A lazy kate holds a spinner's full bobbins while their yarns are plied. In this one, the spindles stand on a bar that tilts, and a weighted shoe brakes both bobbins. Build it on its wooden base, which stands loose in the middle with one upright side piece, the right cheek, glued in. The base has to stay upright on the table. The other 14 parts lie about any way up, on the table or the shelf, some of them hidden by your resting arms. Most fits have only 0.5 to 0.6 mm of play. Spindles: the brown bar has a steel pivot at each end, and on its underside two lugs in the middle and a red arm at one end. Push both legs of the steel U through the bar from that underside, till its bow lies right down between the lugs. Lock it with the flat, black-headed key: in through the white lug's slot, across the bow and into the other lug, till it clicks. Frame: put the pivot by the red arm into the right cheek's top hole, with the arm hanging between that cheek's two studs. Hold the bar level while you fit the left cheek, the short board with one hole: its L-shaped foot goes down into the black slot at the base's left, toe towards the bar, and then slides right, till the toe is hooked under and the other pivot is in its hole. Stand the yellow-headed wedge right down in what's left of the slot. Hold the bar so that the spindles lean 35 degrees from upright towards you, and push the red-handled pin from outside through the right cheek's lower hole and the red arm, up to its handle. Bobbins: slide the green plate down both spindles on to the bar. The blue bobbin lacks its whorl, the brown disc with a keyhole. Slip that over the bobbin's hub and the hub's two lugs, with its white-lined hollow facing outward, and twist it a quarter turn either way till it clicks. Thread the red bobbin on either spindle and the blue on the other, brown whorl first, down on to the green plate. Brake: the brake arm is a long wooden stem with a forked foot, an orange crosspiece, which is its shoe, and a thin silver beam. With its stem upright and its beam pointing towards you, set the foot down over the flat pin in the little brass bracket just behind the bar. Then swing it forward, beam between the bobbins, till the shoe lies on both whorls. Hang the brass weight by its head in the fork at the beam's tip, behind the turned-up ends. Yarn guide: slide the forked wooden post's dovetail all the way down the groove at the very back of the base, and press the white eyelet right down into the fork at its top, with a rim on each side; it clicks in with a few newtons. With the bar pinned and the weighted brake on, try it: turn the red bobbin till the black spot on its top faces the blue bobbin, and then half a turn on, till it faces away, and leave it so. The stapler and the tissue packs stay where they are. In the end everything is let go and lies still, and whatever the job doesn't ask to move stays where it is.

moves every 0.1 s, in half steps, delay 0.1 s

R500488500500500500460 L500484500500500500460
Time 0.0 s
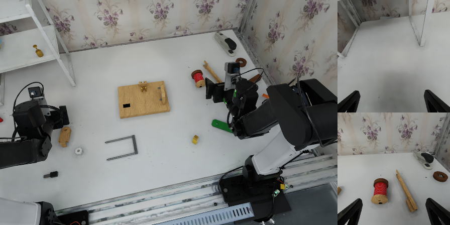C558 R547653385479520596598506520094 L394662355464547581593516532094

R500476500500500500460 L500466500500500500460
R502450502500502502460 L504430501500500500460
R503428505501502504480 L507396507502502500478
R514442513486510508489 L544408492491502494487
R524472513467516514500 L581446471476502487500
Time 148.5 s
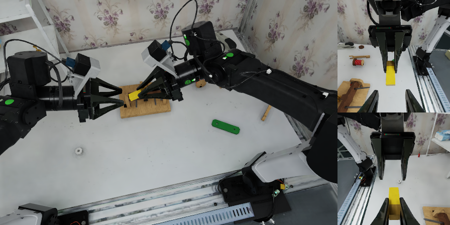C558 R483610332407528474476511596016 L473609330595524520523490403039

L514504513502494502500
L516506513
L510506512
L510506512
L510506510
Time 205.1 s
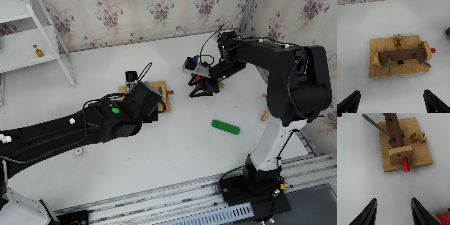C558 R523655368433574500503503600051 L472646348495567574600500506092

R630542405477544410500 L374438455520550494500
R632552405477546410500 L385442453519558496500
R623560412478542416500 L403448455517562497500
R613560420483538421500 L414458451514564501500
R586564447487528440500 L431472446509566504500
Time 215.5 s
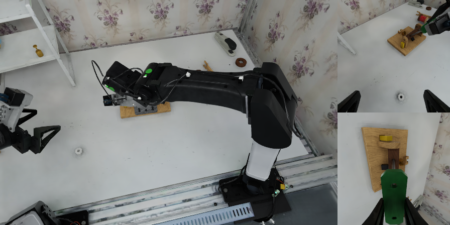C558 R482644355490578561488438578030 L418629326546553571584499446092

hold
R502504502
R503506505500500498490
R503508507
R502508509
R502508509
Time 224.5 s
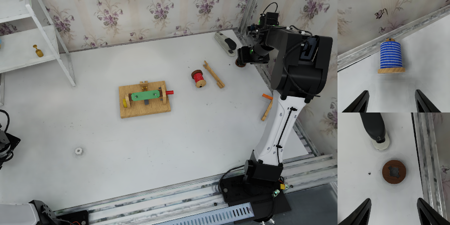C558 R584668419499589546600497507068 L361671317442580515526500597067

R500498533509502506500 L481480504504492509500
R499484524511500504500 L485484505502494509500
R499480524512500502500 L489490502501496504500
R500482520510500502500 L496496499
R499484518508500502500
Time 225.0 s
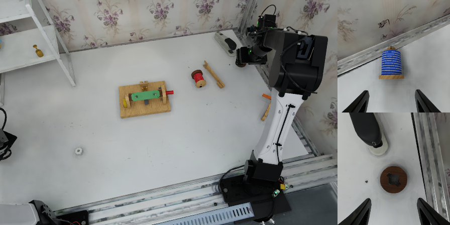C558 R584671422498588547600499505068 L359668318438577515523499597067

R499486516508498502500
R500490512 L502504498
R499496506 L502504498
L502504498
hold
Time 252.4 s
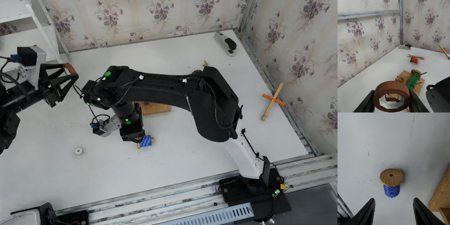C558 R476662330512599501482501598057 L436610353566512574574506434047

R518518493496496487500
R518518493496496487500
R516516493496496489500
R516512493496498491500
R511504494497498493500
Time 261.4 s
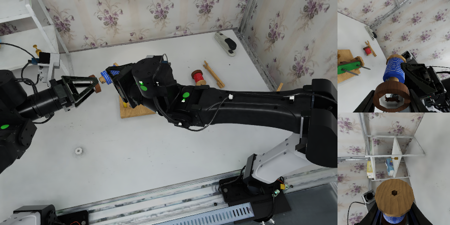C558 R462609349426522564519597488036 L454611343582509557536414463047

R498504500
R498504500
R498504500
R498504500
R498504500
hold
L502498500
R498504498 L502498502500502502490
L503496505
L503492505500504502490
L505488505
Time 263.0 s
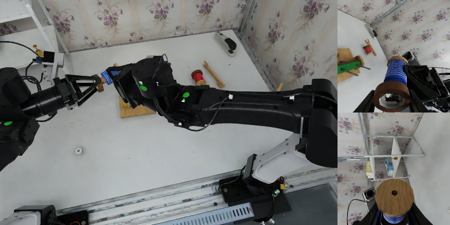C558 R463610349426523563520597487036 L455612344583511555535414464047

L505484505
L503484505
L501482504
L502482502
L502482502
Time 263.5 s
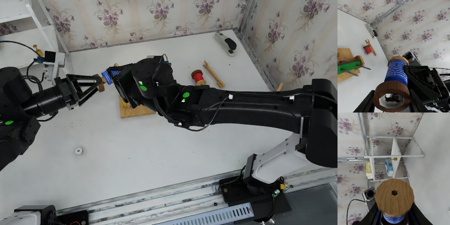C558 R463610349427523564520597487036 L456612344583511555535414464047

L502486502
L500494500
hold
hold
L500502500
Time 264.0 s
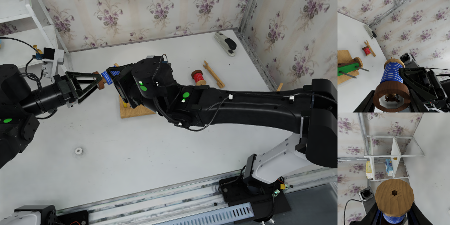C558 R463610349427523564520597487036 L456610345583510555536414463047

L500504500
L502506500
L502508498
L502508498
L504510499
L504512499
L504514499
L504514499
L502514498
L502514498
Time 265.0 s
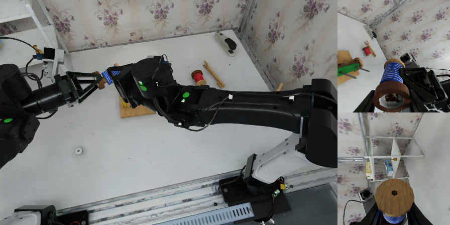C558 R463610349427523564520597487036 L456610345583510555536415462047

L503514496
L503512496
L502510498
R500496500 L502506498
R500496500
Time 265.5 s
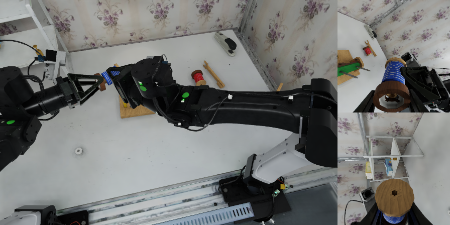C558 R462610349426524563520597487036 L457612345583510555536415462047

R502496502
R502496502
R502496502
R502496502
R502496502
R502496502 L500500500501498494490
R502496502 L502500500504498491490
R502496502 L502498500509496487490
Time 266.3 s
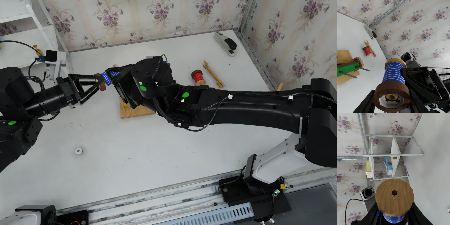C558 R462610348426524563521597487036 L457612345583508556535415461047

R502496502 L504496503509496485490
R501496504 L504496503509496483490
R501496504 L505494505509496483490
R502496502 L505494505510494482490
R502494502 L507492505512494482490
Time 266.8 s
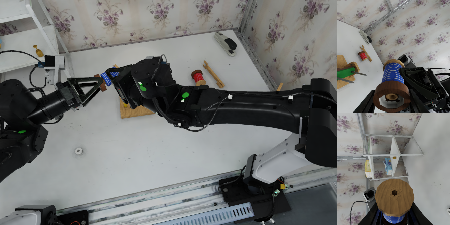C558 R462611348426524563521597487036 L457612345582498558529414457047

R502494502 L507492505509496487490
R500494502 L509490506506498491490
R500494500 L509490506
R500496500 L509492508
L509494506
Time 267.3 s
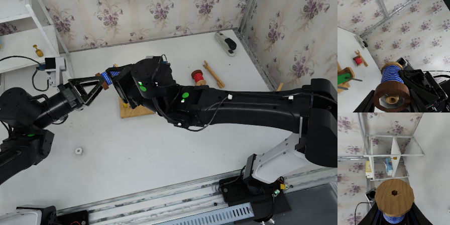C558 R462610349426523563520597488036 L458611346580491559524415454047

L509494508
L509494506
L507494505
L507494505
L507494503
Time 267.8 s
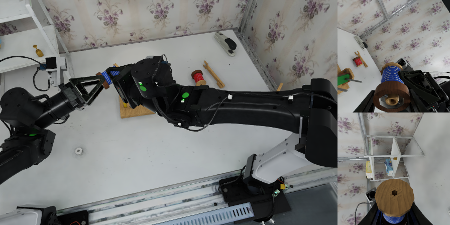C558 R462610349427523564520597488036 L458611346580490560524415454047

L507494503
L506494503
L506494503
L504494501
L504494499
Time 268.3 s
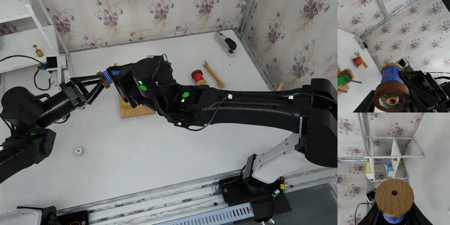C558 R463610349427523564520597488036 L458611347579490560524414454047

R499500496 L502496498
R497500495 L502496498
R499500496 L502496498
R497500495 L502496498
R497500495 L502496498
R497502495
R497502495
R497502495
R497502495
R497502495
R499502496
R498502498
R495500493500498500490 L498498498518498514490
R494498491500496502490 L494498497534494525490
R494500491 L494498497548492536490
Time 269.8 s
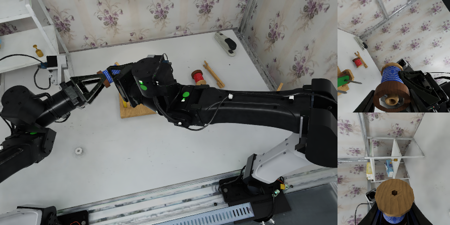C558 R463610350427523565520597488036 L459611347580490560526416452047

R494500491 L494498497555492541490
R494500491 L495498495561492544490
R494500491 L495498495562492547490
R494500491 L495498495562492547490
R494500491 L494498497562492547490
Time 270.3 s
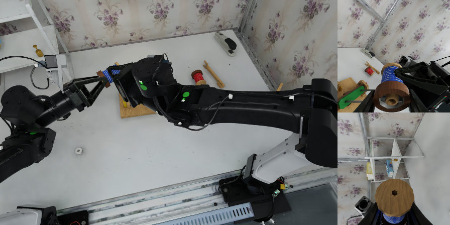C558 R463609350427523565519597488036 L459611347580490560546446429047

R494500491 L494500497562492547490
R495500493 L494500497564492547490
R495500493 L494500497564492547490
R495500493 L494500497564492547490
R495500493 L494500497562492547490
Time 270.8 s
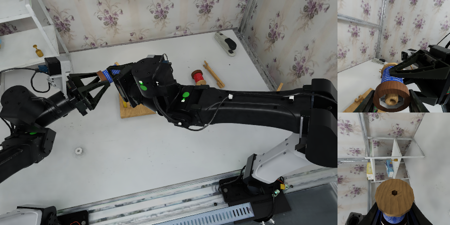C558 R463609350427523565519597488036 L459611346580490559558487420047

R495500493 L494500497562492547490
R495500493 L494500497562492547490
R495500493 L494500497562492549490
R495500493 L494500497562492549490
R495500493 L494502497562492547490
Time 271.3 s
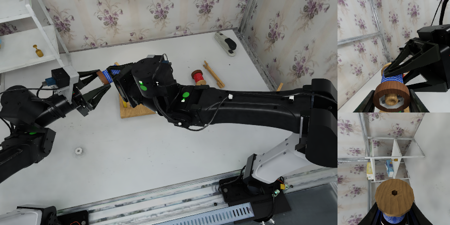C558 R463609349427522565519597488036 L459611346580490559559527424047

R495502493 L494502497544494535490
R495502495 L494502499528496522490
R495504495 L494502499516498513490
R495504495 L494502499509498508490
R497502495 L494502499505498505490
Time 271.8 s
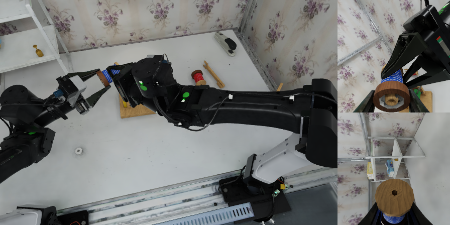C558 R463609349427522565519597488036 L459611346580490559554552434047

R497502495 L494502499
R497504495 L494502499
R497504495 L494502499
R497504495 L496504499
R498504498 L496504501
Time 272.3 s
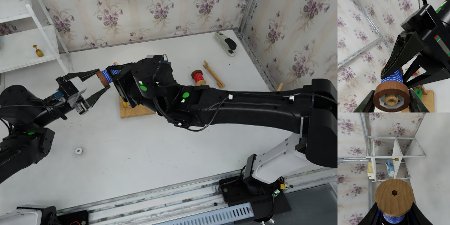C558 R463609349427522565519598488036 L459610346581490558553555435047

R498504498 L498504502
R498504498 L498504502
R498504498 L498504502
R498504498 L498504502
R498504498 L498504502
R498504498 L498504502498498500514
R498504498 L498504502498498500514
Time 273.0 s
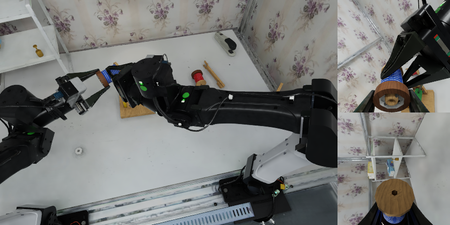C558 R462609349427522564518598488036 L459610346581491558553555435047

R498504498 L498504502498498500513
R511506516503510496490 L497504504
R514506521503512496490 L497504504
R514506521503510496490 L497504504
R513506519503510496490 L497504504
R513506519503510496490 L497504504
R513504519503510496490 L497504504
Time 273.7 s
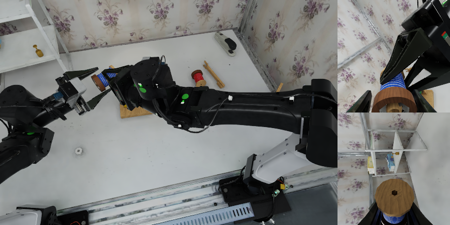C558 R460609346423522560518598488036 L459610345581491558553555435060

R511504516503510496490 L498504502
R510506512503508496490
R508504512502506498490
R506504509500506498490
R505500507
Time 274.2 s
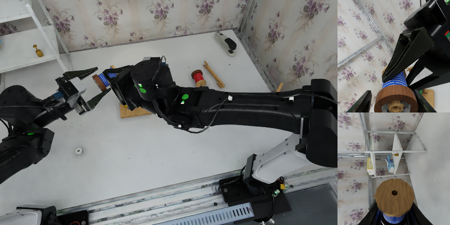C558 R461609346424522561519598488036 L458611346580491559554554436060

R503498507
R501500504
hold
hold
hold
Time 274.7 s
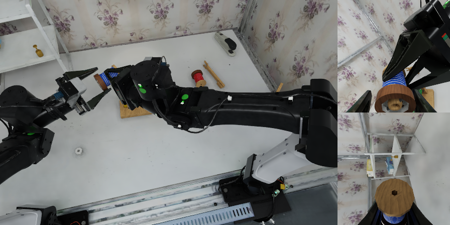C558 R462610347425522563519597488036 L458611346580491559554554435060

hold
R504488503509498498490 L484500487
R509478506515496495490 L466502475
R513468507526490493490 L445508467490494500500
R516458503534486490490 L431512466479488502500
R517448495538482491490 L429522466463482501500
R519444487542478492490 L431540468449478500500
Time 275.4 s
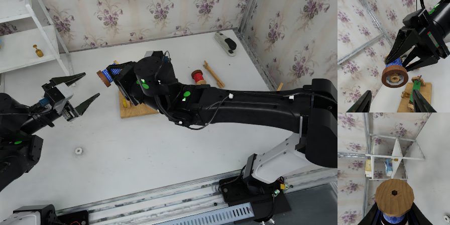C558 R464608351426520564526596501036 L448611340576494565558552437060

R517446485542478492490 L432558471439476498500
R515452485542478492490 L432564473435474498500
R513456484540478492490 L430560470435474500500
R513458484540476492490 L431554466435472500500
R516458483547474491490 L432554460435474498500
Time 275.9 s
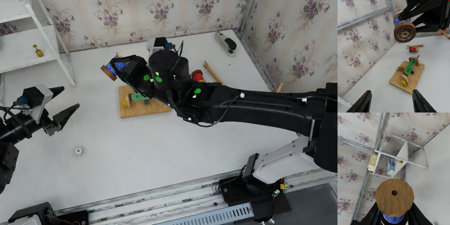C558 R467603351422513561532592522036 L435618336563516576570531435060

R518456481553472488490 L433556455435472498500
R520460479564468484490 L440554454437474498500
R525458476575464482490 L448550453443478499500
R527466475584458478490 L459542459451484499500
R526472470590456477490 L466536463460486498500
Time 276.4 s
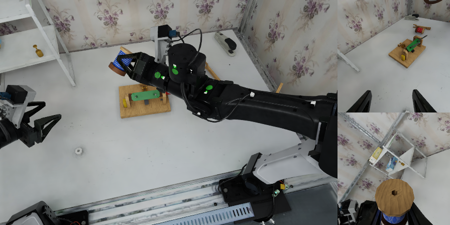C558 R472601353415505553538576553036 L422625329549542576582508443060

R523484464592452475490 L483518472473492501500
R522496459595450474490 L491506482485496501500
R522512458595448474490 L498496489
R525522456597448474490 L497490495
R524540458597448472490 L496488499
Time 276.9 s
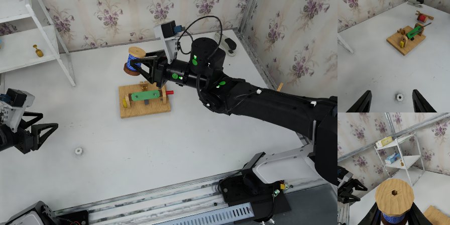C558 R479603355406501535533532589036 L419631326546554570584497446060

R522558459595448472490 L496486501
R521580463594450469490 L496486501
R523594464592450469490 L496490501
R525598464587452472490 L498496500
R525602466580452475490
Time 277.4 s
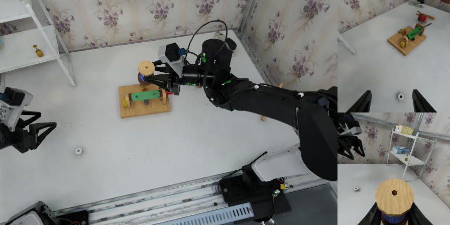C558 R486618354401509512509470595036 L418629326545554571584499447060

R523600468565458478490
R520596469555462480490
R515582474537468487490
R510570482524474490490
R506548481511480496490
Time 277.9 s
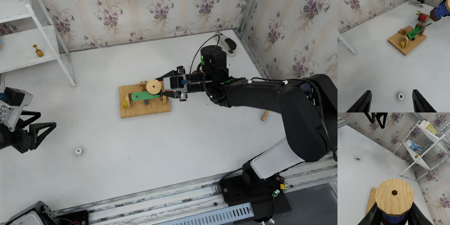C558 R490635355402519501489439578036 L418629326545554571584499446060

R505526476502484498490
R503510474498486500490
R503506474494488501490
R503506476492490500490
R503506476492490500490
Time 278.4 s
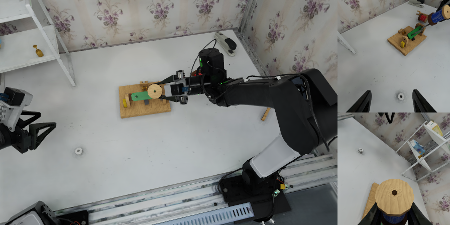C558 R490637355402520499486435575036 L418629326545554571584499446060

R502506480492492500490
R503504486492494498490
R502502492
R501500496
R500496500
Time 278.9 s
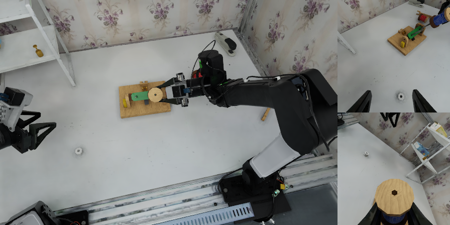C558 R490638352402520494482439577036 L418629326545554571584499446060

R500494502
R500494502
R500494502
R500494502
R500494502
R500494502
R500494502
R500494502
R500496502
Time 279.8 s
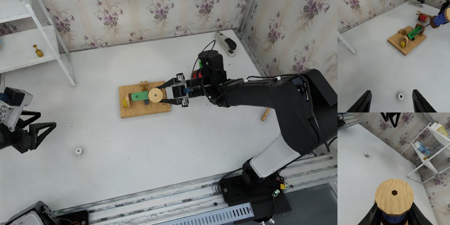C558 R491638352402521494482439577036 L418629326545554571584499446060

R499496504
R497498504
R497498504
R499500506
R498504508
R498506508
R498508508
R498510508
R498512510
R498512510
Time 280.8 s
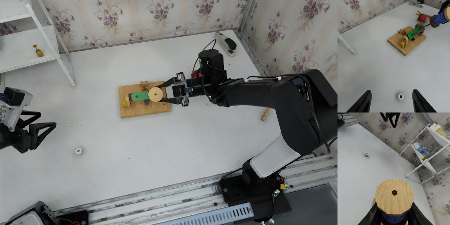C558 R491638352402520494483438577036 L418629326546554571584499446060

R498512508
R497510506
R497510506
R497510506
R499510504
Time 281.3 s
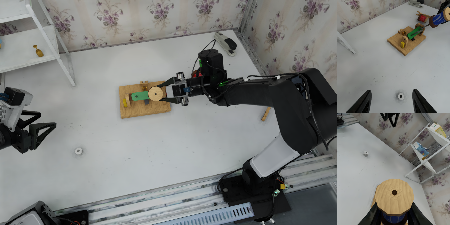C558 R490638353402520494483438577036 L418629326546554571584499446060

R500506502
hold
hold
hold
hold
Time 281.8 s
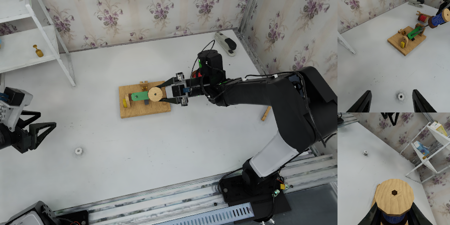C558 R490639353402520494483438577036 L418629326546554571584499446060

R500502502
R500504502
R500504502
R500502502
R500502502
hold
R500502502
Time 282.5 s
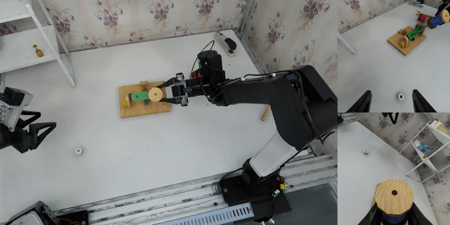C558 R490640354402521494483439577036 L418629326546554571584499446060

hold
hold
hold
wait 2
R498510508
R497520518
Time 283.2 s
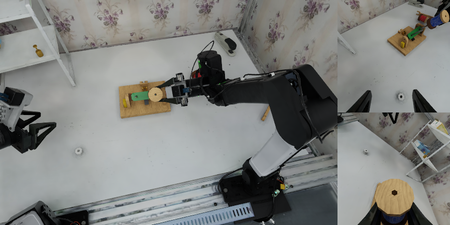C558 R490641354402520494483439577036 L418629326546554571584499446060

R495530524
R495532526
R495528524
R495526524
R496524522
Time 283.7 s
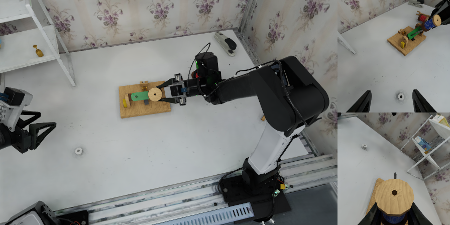C558 R489647359402521494483439578036 L418629326546554571584499446060

R497522518
R497518514
R498510508
R498510508
R498510508
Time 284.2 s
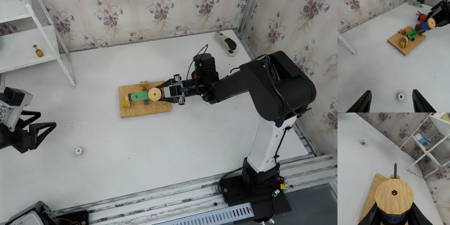C558 R489651362402520494483439577036 L418629326546554571584499446060

R500514510
R500516512
R498512508
R499508506
R500504502
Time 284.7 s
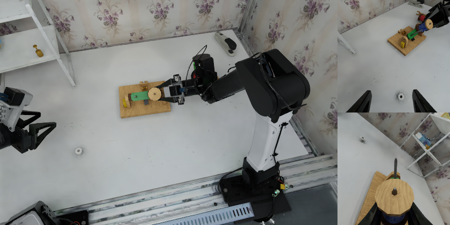C558 R489653364402520494482439577036 L418629326546554571584499446060

hold
hold
R500502500500502500514
R500502500500502500513
R500502500500502500512
R502506498
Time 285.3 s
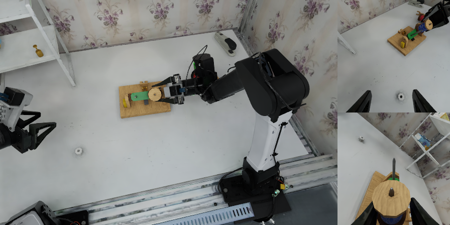C558 R488653365402519494483437576047 L418629326546554571584499446060

R502508498
R503510496
R503510496
R503508496
R502508498
R500508498
R500506500
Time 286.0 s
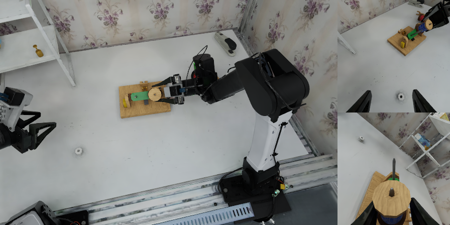C558 R489653364402519494483438576047 L418629326546554571584499446060

R500506500
hold
hold
hold
hold
R508498500500500500518
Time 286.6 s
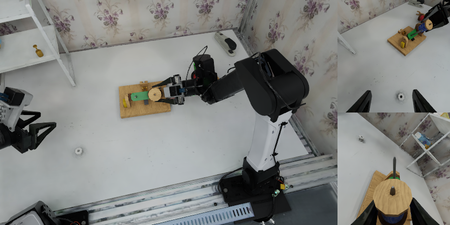C558 R489654365402520495483438577047 L418629326546554571584499446060

R516494499500500500518
R524492501500498500510
R529488499
R527480495506496503500
R526474493507494503500
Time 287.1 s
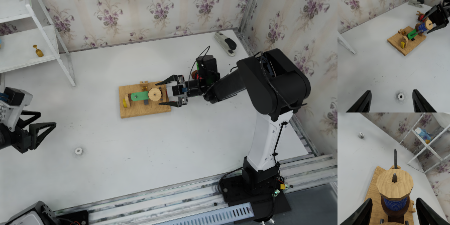C558 R493656366403522497484442580065 L418629326546554571584499446060

R534466490505496505500
R545460488505498505500
R568454485497514507500
R583452481490526508500
R595452482482542511500
